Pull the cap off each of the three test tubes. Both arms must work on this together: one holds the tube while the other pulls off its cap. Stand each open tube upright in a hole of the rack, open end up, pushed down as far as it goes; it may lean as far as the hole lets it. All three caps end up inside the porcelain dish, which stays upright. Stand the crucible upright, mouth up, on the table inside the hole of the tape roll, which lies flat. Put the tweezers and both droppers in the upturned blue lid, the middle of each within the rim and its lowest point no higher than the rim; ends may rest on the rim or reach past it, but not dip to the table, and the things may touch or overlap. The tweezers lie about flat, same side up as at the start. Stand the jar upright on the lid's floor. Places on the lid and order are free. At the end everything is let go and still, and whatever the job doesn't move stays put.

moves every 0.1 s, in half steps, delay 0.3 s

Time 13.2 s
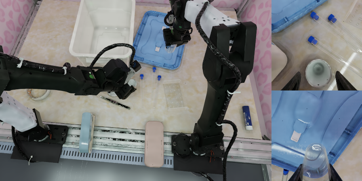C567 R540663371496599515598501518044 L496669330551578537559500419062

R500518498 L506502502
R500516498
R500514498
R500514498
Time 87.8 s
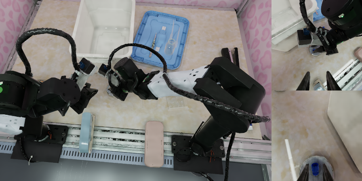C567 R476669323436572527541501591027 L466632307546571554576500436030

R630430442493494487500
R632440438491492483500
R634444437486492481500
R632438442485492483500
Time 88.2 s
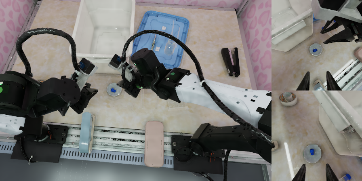C567 R489649320434567534544498590036 L466632307546571554576500436030

R631426454485498489500
R629422458485500493500
R623424456486500497500 L525514508490496503495
R615424455486498499500 L549528514478492504495
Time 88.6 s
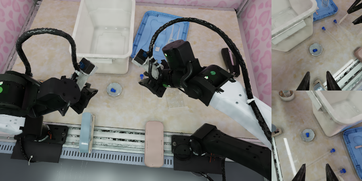C567 R510637316438570535548497588036 L466632307546571554576500436030

R597430452488496503500 L592548525460484507500
R578434450490492505500 L620570527447482510500
R552448450491488509500 L638578525436478507500
R534458453491486511500 L642578523432478503500
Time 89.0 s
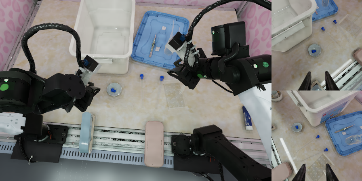C567 R530624318445572542558497581036 L469632308545573552577498437026

R515466457493484511500 L642572519432476501500
R501470460495484510500 L638576517430474503500
R487476463497486510500 L617580509431476509500
R479482468497488512500 L596580502431478513500
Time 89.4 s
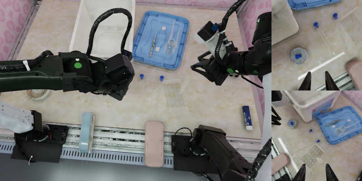C567 R547614317449573545564497577036 L493645316532589532586487450026

R478486472497490512500 L568570495439480517500
R480486475497492510500 L547562490443484518500
R480486477497494510500 L521550482453488520500
R482486479497494510500 L504544480461490519500
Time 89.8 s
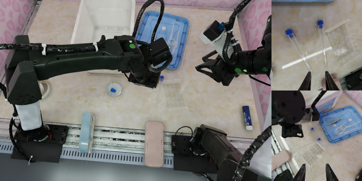C567 R548613315447573542561498579036 L517655323531595509590474466026

R485488483497496510500 L482536475471494518500
R489492487498496506500 L474530476477496518500
R493496490 L470526478483496517500
R498498494 L473526484485496515500
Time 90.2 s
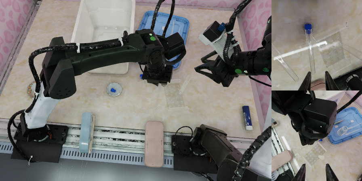C567 R547612314444572541559500581036 L527660324530595494592470476026

L473528486487496515500
L473528486487498515500
L477526488491498513500
L483518491493498509500
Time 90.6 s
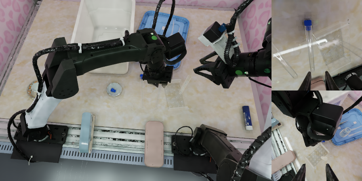C567 R546611312442571539558502582036 L526660323528596491593470478026

L492508495
L494504496
L496504498
L496504498
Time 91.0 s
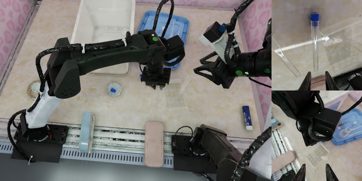C567 R546611312442571539558502582036 L524663322524596487594474480026

L498504498
L498504500
hold
hold
